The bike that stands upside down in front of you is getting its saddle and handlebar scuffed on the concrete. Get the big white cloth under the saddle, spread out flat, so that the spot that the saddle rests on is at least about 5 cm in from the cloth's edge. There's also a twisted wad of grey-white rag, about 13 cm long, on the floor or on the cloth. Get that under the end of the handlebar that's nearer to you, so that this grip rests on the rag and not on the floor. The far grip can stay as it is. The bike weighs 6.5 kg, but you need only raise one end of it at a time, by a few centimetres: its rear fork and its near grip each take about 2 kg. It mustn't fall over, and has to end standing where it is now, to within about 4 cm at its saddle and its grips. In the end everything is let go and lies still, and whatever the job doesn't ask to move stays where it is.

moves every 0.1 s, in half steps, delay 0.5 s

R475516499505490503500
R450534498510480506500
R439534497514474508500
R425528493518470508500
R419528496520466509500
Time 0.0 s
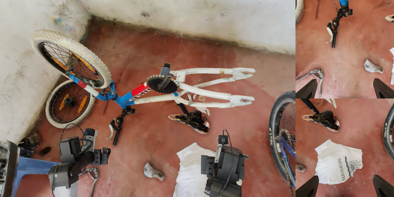C560 R518704283505587549599501488092 L393706299506587549599500487092

R424528495516468509500
R426532496516468509500
R422534498517466510500
R424532495517468510500
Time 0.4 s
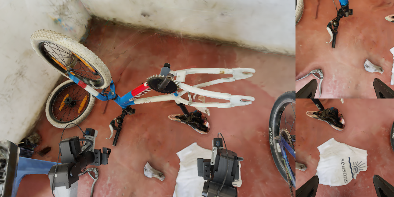C560 R513711283500586552600503495092 L393706299506587549599500487092

R422530494517468510500
R421534493517466510500
R428530493515468511500
R426534491515468511500
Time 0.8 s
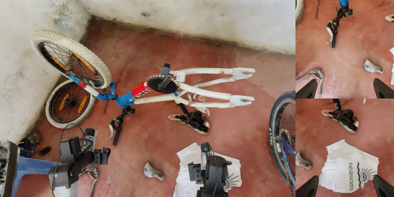C560 R504717282490581557599506508092 L393706299506587549599500487092

R421534493517466510500
R427532490515468511500
R428534488513470510500
R424534490515468511500
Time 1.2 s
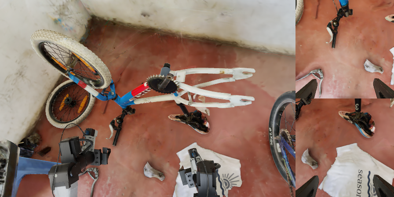C560 R491725282476575562596509527092 L393706299506587549599500487092

R428532488513470510500
R428536488512470512500
R425536489515468511500
R432534486512470512500
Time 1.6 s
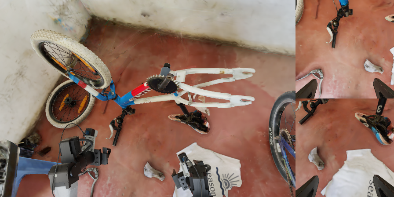C560 R480732282463569563590509542092 L393706299506587549599500487092

R430538485510470511500
R425542486511468509500
R430542485508470507500
R431546483508468507500
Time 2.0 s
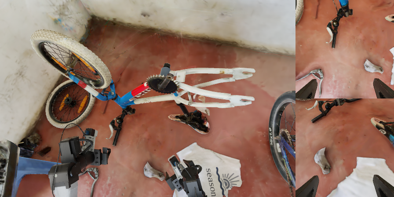C560 R470739282451561562582508557092 L393706299506587549599500487092

R432540486511468509500
R437542481508468507500
R456530481502478504500
R462522482504480505500
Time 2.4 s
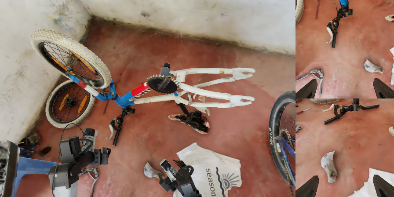C560 R459745282439553559572506569092 L393706299506587549599500487092

R463514488509482505500
R464520486505482503500
R467520485503482502500
R473514487503484502500
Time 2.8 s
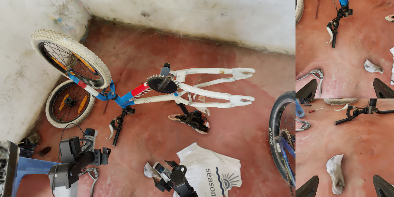C560 R449752281430548553562504578092 L393706299506587549599500487092

R475512488503486502500
R476508486505486503500
R477508489505486503500
R478510487503486502500
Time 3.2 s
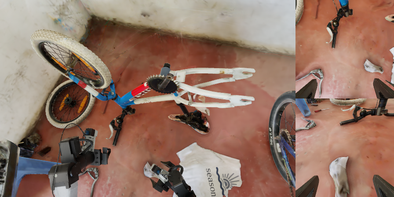C560 R445755281426545550557503582092 L393706299506587549599500487092

R482508487503488502500
R485504486502490501500
R488500488502492501500
R490498489502492501500
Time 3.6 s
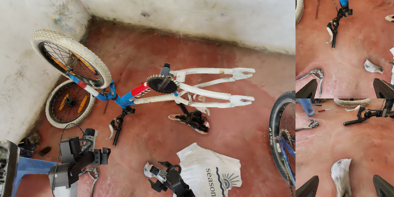C560 R441757281423543547553502585092 L393706299506587549599500487092

R492498490502494501500
R492498490502494501500
R492498493
R496498495
